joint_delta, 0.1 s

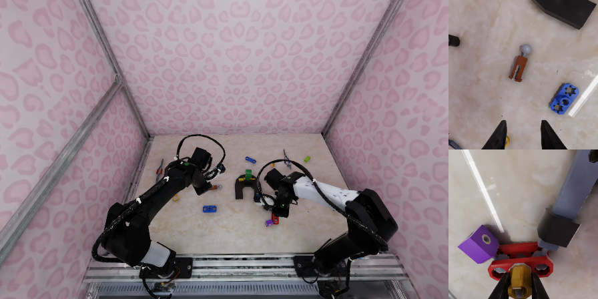R joints 33 89 54 -56 -3 -38, 201 -162 50, -5 4 -100, 95 -32 -6, 21. L joints -26 83 66 -51 0 37, 296 160 138, 32 -15 -94, -85 -48 -21, 35. Camera -133 67 872, 66 0 -75, -1 -100 -1

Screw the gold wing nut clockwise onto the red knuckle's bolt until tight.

R487498492511532685479 L500500500500500500501
